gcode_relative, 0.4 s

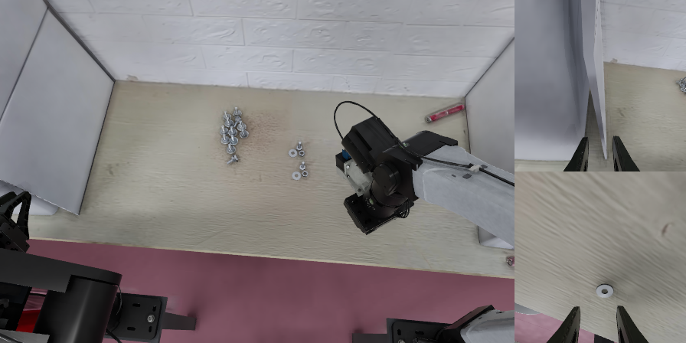R 213 -164 37, -2 1 -100, 54 -84 -2, 36. L 165 449 147, 94 0 -35, 4 -99 11, 24. Camera -4 1 703, 41 7 -91, 9 -100 -4

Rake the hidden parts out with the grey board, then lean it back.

T1 G91 G1 X0.0 Y0.0 Z0.0 A0.0 B0.0 C0.0 S35.4
T2 G91 G1 X16.1 Y2.2 Z9.2 A0.2 B-3.8 C0.7 S23.7
